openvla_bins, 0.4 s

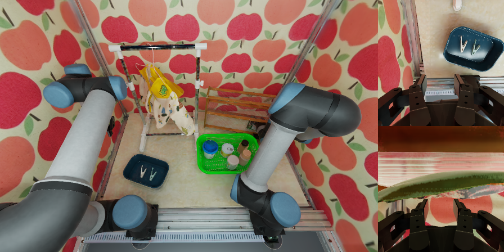R 510 -56 1123, 19 -53 83, -98 -14 13, 40. L -395 34 713, 2 82 57, 100 -2 -1, 44. Camera 893, -2 -65 -76

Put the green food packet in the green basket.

128 130 130 128 128 128 120 128 128 128 128 128 128 132
